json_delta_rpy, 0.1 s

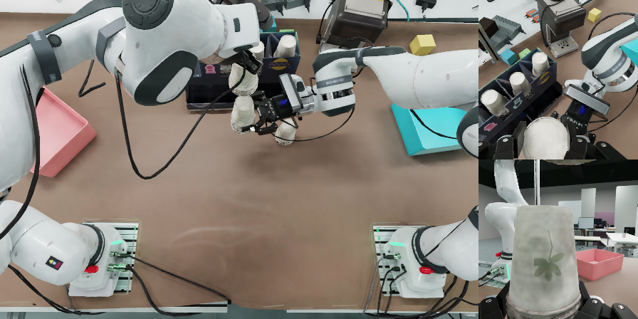R 371 63 239, -29 96 0, 96 29 -1, 73. L 403 52 482, 42 -38 -82, -68 -73 -1, 51. Camera -34 79 1033, 32 -2 -95, 0 -100 2

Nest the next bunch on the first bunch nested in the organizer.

{"right": {"grip": 0.38}, "left": {"position": {"x": 27.5, "y": -4.5, "z": -9.0}, "rotation": {"roll": 0.2, "pitch": 0.5, "yaw": 0.0}, "grip": 0.12}}
